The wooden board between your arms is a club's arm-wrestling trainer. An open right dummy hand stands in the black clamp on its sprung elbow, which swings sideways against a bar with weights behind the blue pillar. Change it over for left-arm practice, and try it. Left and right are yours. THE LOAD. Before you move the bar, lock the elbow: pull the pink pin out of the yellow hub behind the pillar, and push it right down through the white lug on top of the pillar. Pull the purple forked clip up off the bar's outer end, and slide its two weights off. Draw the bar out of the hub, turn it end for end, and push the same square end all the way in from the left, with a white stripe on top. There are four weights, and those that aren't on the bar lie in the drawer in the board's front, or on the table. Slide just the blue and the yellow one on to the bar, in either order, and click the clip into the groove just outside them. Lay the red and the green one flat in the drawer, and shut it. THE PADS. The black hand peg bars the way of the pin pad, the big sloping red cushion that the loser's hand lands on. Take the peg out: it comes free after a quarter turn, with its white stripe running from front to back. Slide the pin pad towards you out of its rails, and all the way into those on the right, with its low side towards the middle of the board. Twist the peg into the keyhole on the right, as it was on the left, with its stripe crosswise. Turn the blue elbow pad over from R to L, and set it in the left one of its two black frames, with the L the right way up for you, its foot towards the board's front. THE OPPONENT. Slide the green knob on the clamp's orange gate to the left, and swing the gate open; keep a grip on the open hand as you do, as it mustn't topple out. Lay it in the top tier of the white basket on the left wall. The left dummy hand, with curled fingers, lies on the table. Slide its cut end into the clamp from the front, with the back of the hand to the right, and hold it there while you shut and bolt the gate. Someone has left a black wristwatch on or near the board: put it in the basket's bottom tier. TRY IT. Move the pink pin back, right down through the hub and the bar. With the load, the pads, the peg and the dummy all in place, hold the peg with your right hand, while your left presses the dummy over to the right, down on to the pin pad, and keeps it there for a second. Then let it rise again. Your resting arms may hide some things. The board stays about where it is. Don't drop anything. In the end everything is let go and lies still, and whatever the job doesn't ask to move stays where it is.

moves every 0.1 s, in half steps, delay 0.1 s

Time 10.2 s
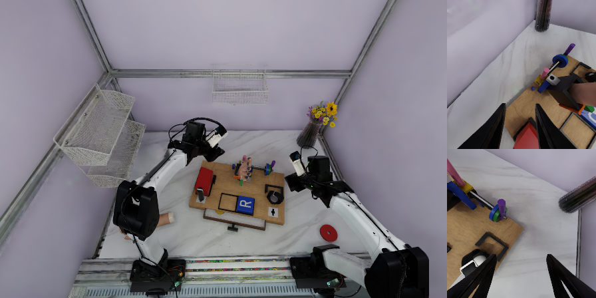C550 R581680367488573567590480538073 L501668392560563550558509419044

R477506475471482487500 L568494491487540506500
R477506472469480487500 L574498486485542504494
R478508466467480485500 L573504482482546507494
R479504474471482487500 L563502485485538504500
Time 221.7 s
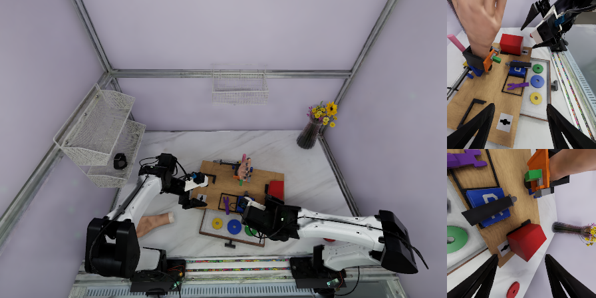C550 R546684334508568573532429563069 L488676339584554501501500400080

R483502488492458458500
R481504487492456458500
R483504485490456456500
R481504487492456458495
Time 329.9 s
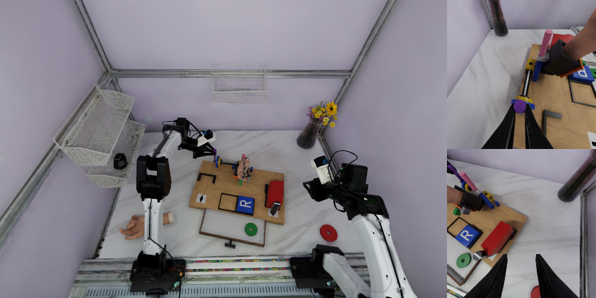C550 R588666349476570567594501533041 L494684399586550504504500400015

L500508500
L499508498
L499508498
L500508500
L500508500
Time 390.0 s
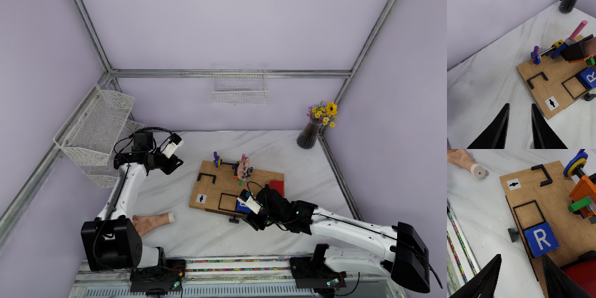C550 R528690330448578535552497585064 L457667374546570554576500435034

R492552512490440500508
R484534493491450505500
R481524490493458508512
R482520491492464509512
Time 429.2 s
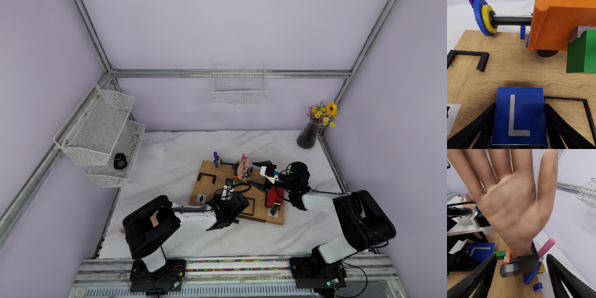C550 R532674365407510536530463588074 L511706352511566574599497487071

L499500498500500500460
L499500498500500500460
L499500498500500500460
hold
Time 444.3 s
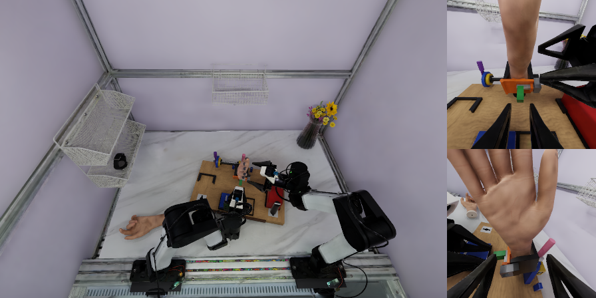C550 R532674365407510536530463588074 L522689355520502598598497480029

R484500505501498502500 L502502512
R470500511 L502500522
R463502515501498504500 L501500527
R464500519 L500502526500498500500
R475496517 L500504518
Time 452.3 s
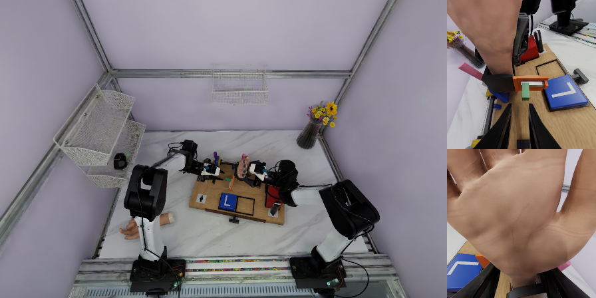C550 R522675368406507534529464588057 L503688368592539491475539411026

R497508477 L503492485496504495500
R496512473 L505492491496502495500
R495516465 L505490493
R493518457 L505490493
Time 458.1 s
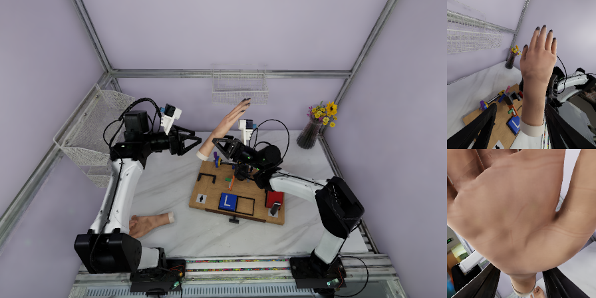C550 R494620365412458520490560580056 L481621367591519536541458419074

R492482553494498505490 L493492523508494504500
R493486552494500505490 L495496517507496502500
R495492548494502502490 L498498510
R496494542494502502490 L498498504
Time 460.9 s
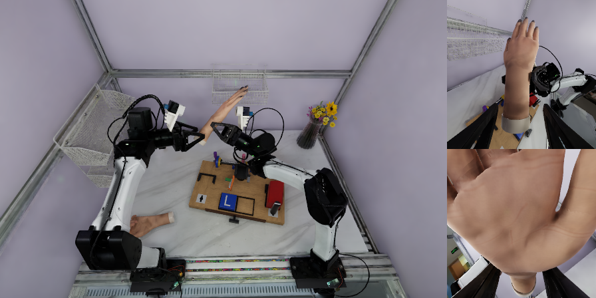C550 R492616378414454522485566574056 L483620370590518538543462418070

L511520520497492500500
L511518520500494500500
L515518519498494501500
L515518519
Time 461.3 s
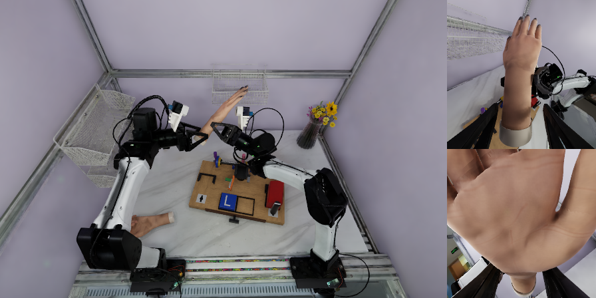C550 R492616378414454522485566574056 L486621372590518539543461419070

L515518519498494501500
L508516516498494501500
L504516515500494500500
L500516513
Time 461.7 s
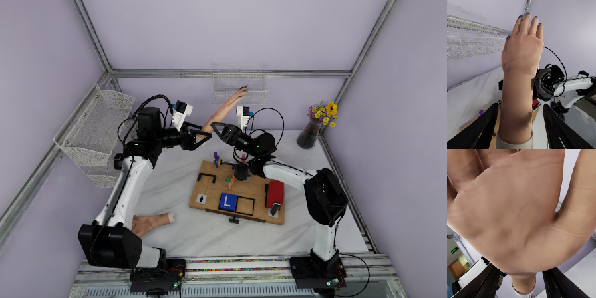C550 R492616378414454522485566574056 L489622373590518539543461419070

L500516510
L499512508
L501512507
L499510506
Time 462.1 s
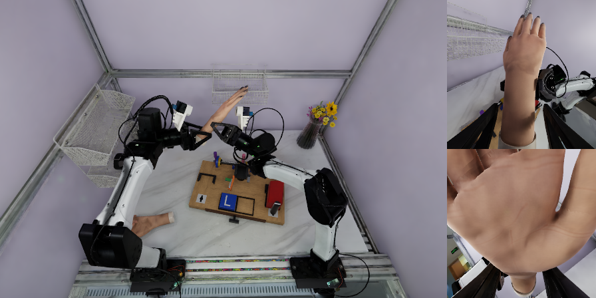C550 R492616378414454522485566574056 L489622373590518540544461419070

L500506503
hold
hold
hold
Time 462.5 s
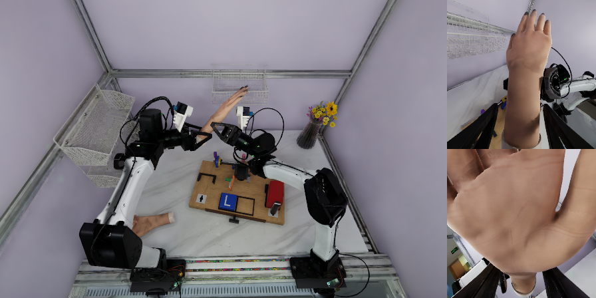C550 R492616378414454522485566574056 L489624374589518541545460420070

hold
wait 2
L500498497500500500460
L500498497500500500460
L499498498500500500460
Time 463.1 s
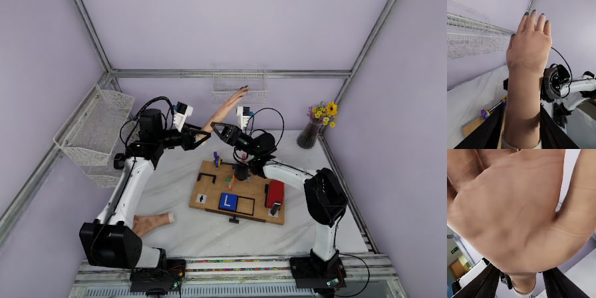C550 R492616378414455522485566574056 L489624374589518541545460420049

L497500500500498500460
L497500500500498500460
L498500501500498500460
hold
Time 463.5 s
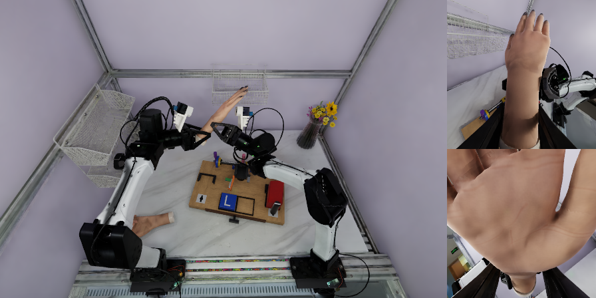C550 R492616378414455522485566574056 L489624374590518541544460420047

hold
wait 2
R499498498501500502524
R500498500501500502524
R500498500501500502522
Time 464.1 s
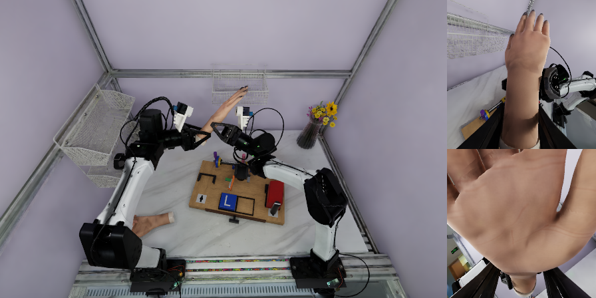C550 R492616378414454522485566574058 L489624374590518541544460420047

R498506504 L502494496
R498508504 L502494496
R498508504 L502494496
R498508504 L502494496
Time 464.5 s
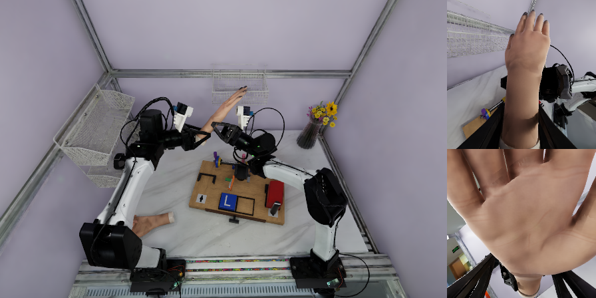C550 R492615378414453521484564575080 L488625375589519542546460421047

R523522497 L502494496
R549536491 L500494497
R554542490 L500494497
R564544484494502487500 L472486500508494509490
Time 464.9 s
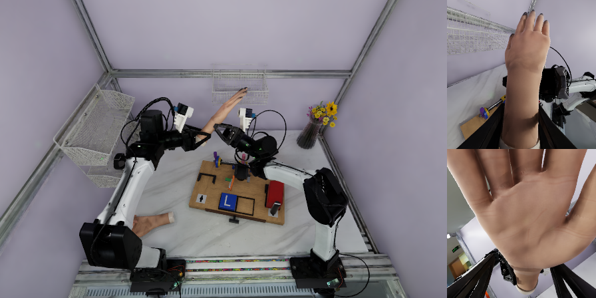C550 R494617377415452521483563576080 L489625374589520541546458421047

R567542471492502478500 L443480503512486521490
R560544466491500474500 L433476503515484524490
R559548471491504466500 L421468505520480530490
R554568477486508457500 L420472500519480533490
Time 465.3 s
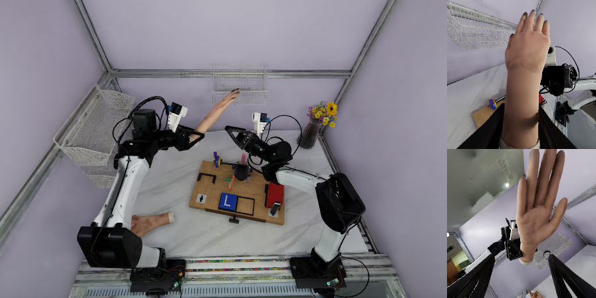C550 R507619375415454525489563577080 L482626375585526546553459426047

R541582484482508455500 L432478496516484529490
R544590485479510452500 L426480498515482531490
R547598485477510449500 L422482499515482534490
R541602487475508453500 L432478499515484531490
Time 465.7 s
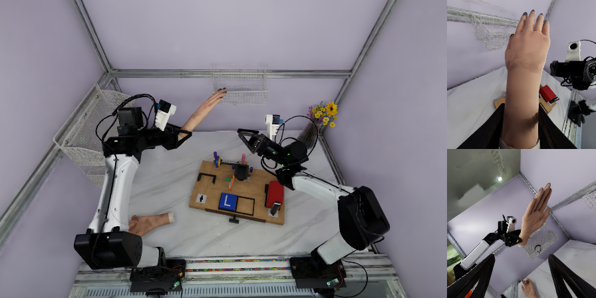C550 R517619371412464531502561579080 L471624375575535556566470431047

R546602483474510452500 L426478501515484531490
R549610481472510450500 L423482503514482533490
R545610482472508453500 L428484504511486530490
R552610478472508453500 L424482508512484531490
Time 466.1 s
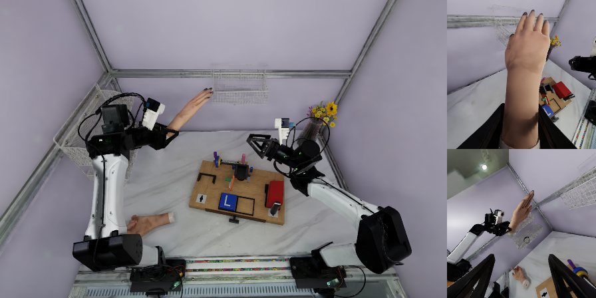C550 R527624369411482541523561576080 L457622374560544567579485440047

R555616476471510451500 L421486510511482532490
R548614477469508456500 L429488511511484530490
R553614470469508456500 L422486512511482532490
R559618468468510454500 L418482513512482534490
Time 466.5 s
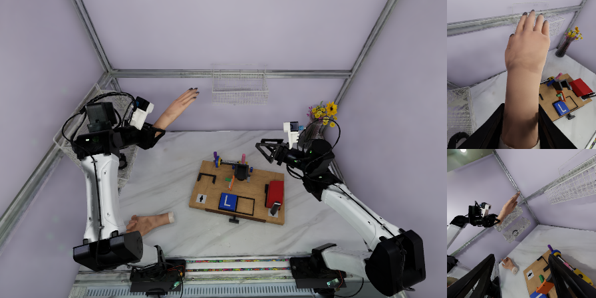C550 R535629368413496549538557573080 L446621374547549573585496448047

R553610470469508458500 L426480514511484530490
R558606466472508459500 L420480513511482532490
R561604464470510457500 L416480514512480534490
R556592467474510462500 L423478513512484531490
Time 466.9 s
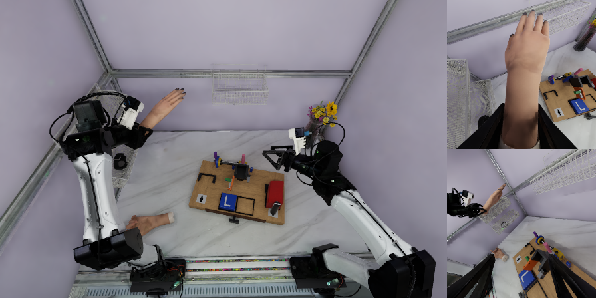C550 R545638365419516556555552566080 L434620375530554579590511458047

R558584461476510461500 L416476514512480534490
R564582458476510461500 L410470516513480536490
R558578461477510465500 L421470517514482533490
R560580456477510465500 L414468518515480534490
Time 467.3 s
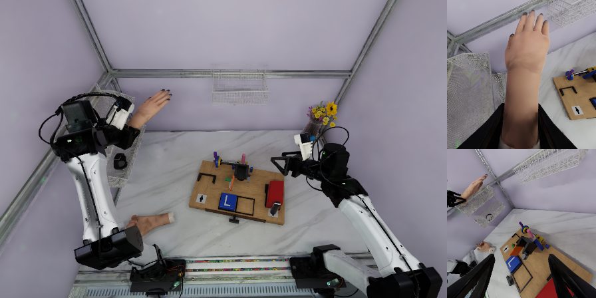C550 R556644363429531563569543558080 L422620374513557581592524469047

R562582452475510463500 L408466520516478539490
R556574455476510468500 L415462522518482535490
R559574452477510465500 L406460524517480537490
R563576451475512463500 L399458525519478539490
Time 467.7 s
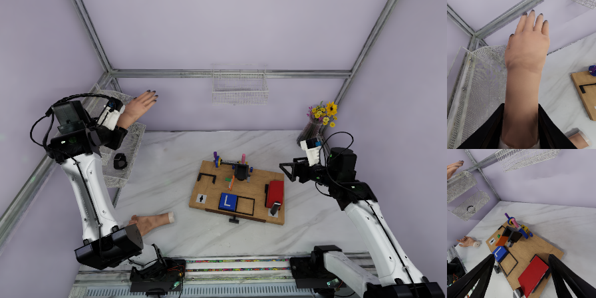C550 R565650360441544567581531550080 L411620374497557582591536478047

R556570455476510468500 L411458523519480536490
R556570452476510468500 L407456522519478539490
R552568453478508469500 L411458523519478539490
R552566453477510472500 L411462523517480537490
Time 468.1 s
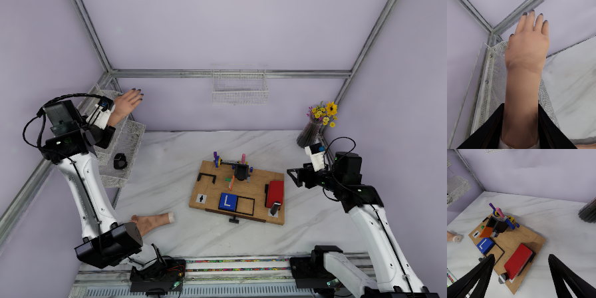C550 R575655358455555570589518543080 L399619374481553582586549488047

R534560457479506481500 L427466521517484530490
R528560459477504485500 L448466519516490523490
R526562459476504486500 L467466519514494517490
R524564460476504489500 L477466519514496514490
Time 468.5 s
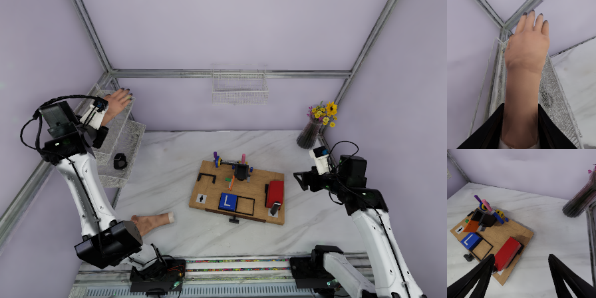C550 R582657356466560573593507537080 L392618375471550581582557494047

R518562459477502490500 L480464519514498511490
R514562460477502493500 L480466519514498511490
R511564460477502493500 L481466518514498511490
R510564461475502495500 L483468517513498510490
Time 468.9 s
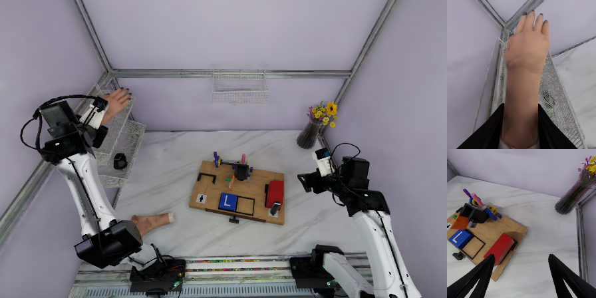C550 R586658355473562573594500534080 L391618375470549582581558495047

R510564461476502496500 L487472513512498508490
R508560462476500499500 L491476508508498507490
R503558462477500500500 L494482502505498503490
R497554464477498503500 L497488500
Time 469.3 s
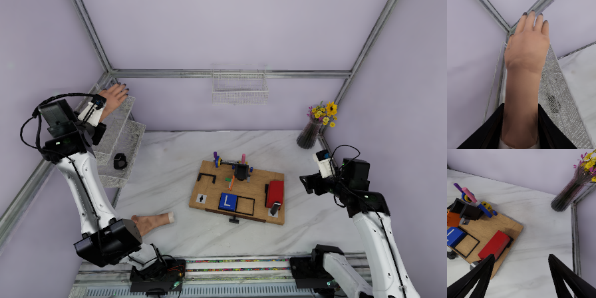C550 R589660354478564574595496532080 L389616377468545583579561498047

R492554465478496505500 L499492498
R489554465477496506500 L500494497
R491554466477496506500 L502496499
R489552465477496506500
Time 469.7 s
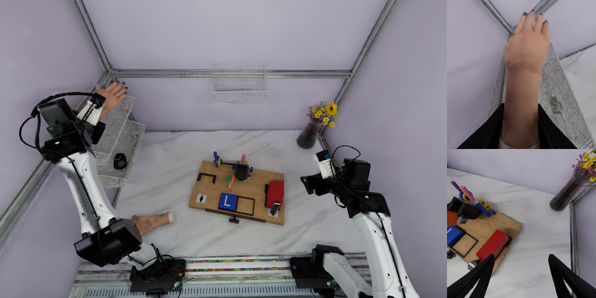C550 R589661354479565573595495532080 L389615377467544584579562499047

R490544469479498506500
R491528476487498506500
R491514486493498503500
R495506494
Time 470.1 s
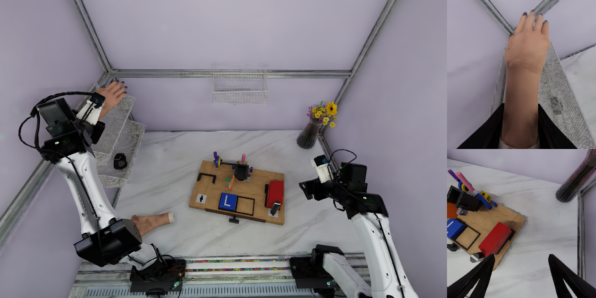C550 R589666350477570567595499532080 L389614377467543584578562499047

R496502498
hold
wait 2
L497524503492496499490
L491546505486490499490
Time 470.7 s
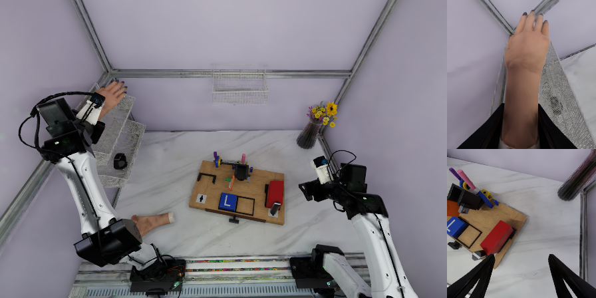C550 R588667349477571566594500533080 L389614377466543584578562499047

L487568506479484499490
L486584509475482497490
L489574506479486496490
L485570504479486496490
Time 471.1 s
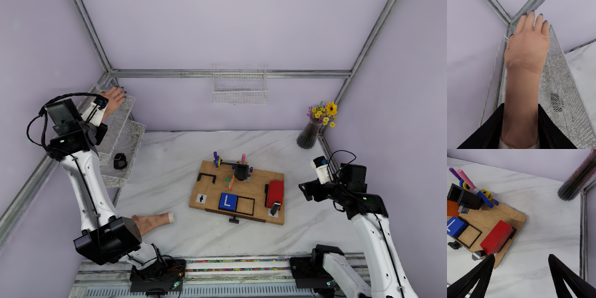C550 R588667349477571566594500533080 L387620378461548578578563500047

L486562499482486497490
L490554498485488497490
L493556498485490497490
L493552498487492497490
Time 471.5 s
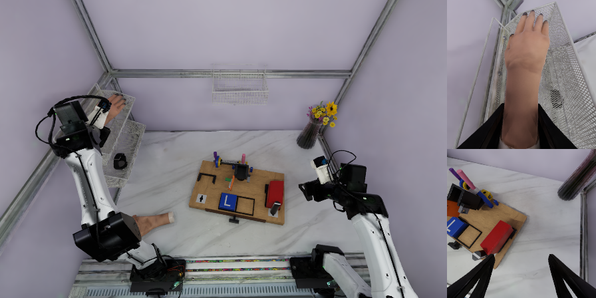C550 R588667349477571566595500533080 L385626379457553573578563500047

L493548498489494496490
L494538499492496496490
L496532501494496499490
L496532501494496499490
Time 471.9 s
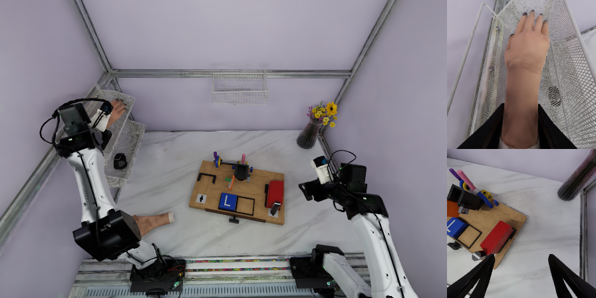C550 R588667349477571567595500533080 L385630378456557570578562499047

L494536499494496499490
L496530501494496499490
L497522503
L498514501
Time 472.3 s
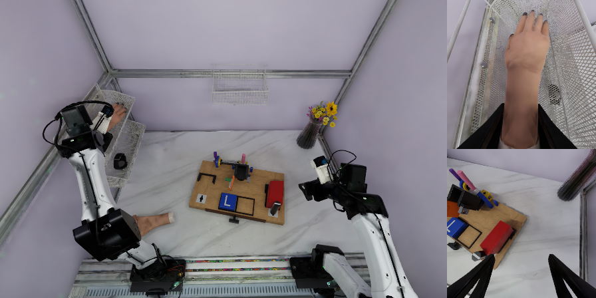C550 R588667350477571567595500533080 L384633378455559568579562499047

L500514503
L500514503
L500512503
L500510500
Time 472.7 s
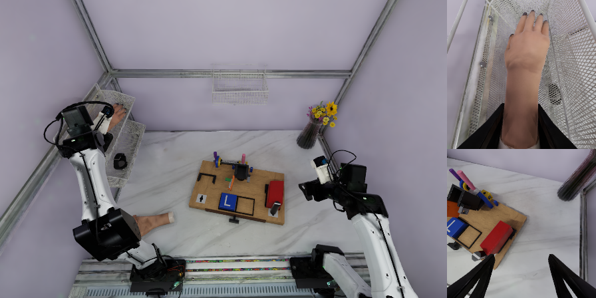C550 R588667350477571567595500533080 L384634378455559567579562499047

L500504500
hold
hold
hold
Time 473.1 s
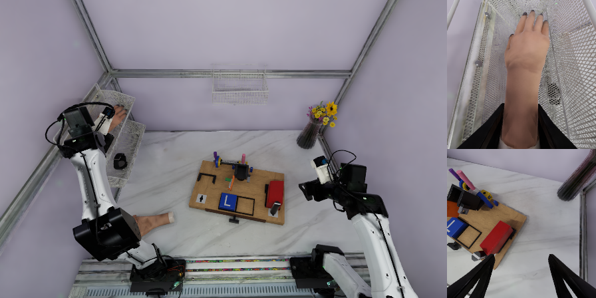C550 R588667350477571567595500533080 L384635378455559566579562499047

hold
L500498500500500500516
L500498500500502500516
L500498500500500500515
L503506495
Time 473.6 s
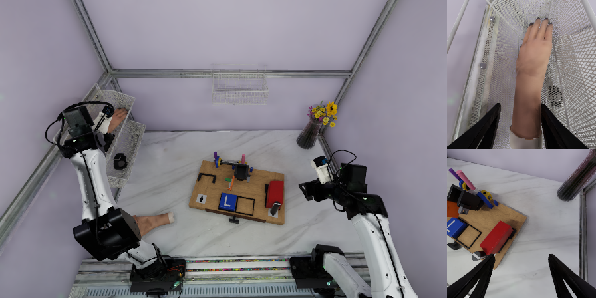C550 R588667350477571567595500533080 L383634379454558568578562500061

L504512492493500498500
L504512492493502498500
L510488481493502498500
L520466471493502498500
L528444462493500498500
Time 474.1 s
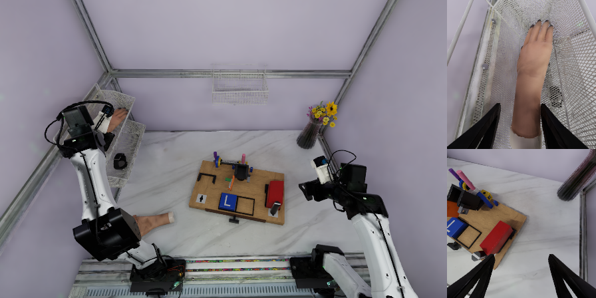C550 R588667350477571567595500533080 L384632379454557568578563501062

L532442456493500498500
L558456445487500493500
L579466436482500491500
L588486424477502490500
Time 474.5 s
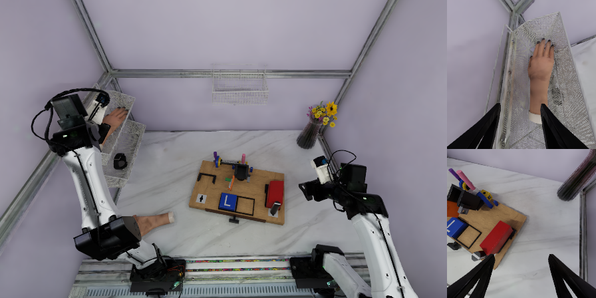C550 R588667350477571567595500533080 L389616375453552572576565503062

L579502413472502491500
L564518407468502492500
L548544407462506495500
L541564405455512495500
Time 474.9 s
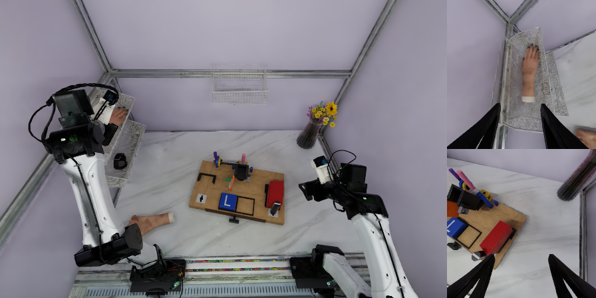C550 R588667350477571567595500533080 L402609366456554572577564498062

L535576407453516497500
L537588413449522498500
L540598419446526497500
L537594429451526496500
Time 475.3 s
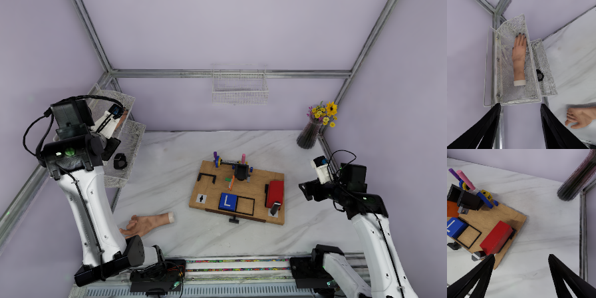C550 R588667350477571567595500533080 L407613353460563567575564485062

L538598433451526496505
L540600432451528496505
L539594437453526497500
L542596440453528497500
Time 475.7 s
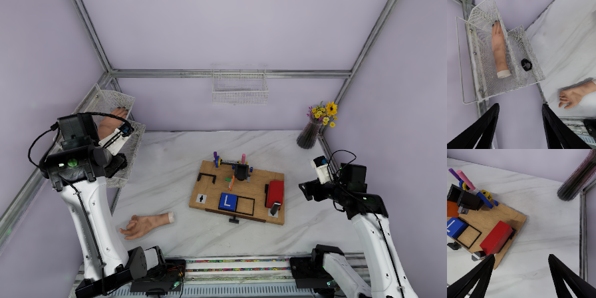C550 R588667350477571567595500532080 L411622345465572560573561469066

L543598442453528497500
L543596445455528495500
L541598446455528495500
L541602446453528497500
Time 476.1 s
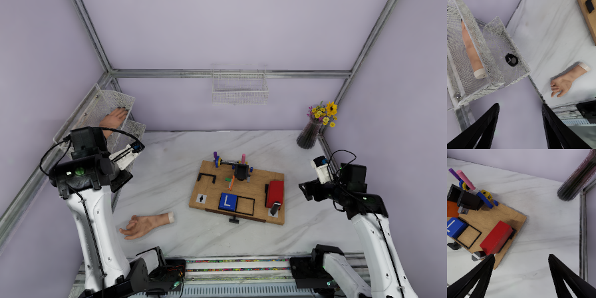C550 R588667350477571567595500532080 L416632338470580552568556453066

L540602447455526498500
L539602450455526498505
L535602451456524500505
L532602451456524500500
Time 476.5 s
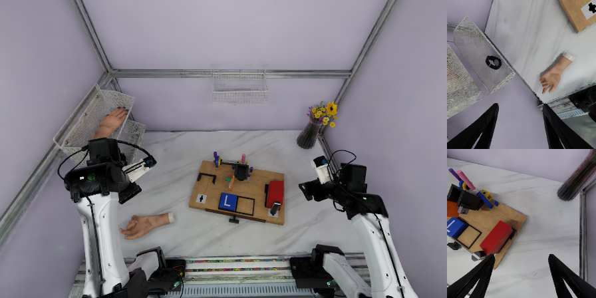C550 R588667350477571567595500532080 L422644334477587543562548437068

L530604455456524500500
L528602462457522501500
L529604463458524503500
L518574468467516504500
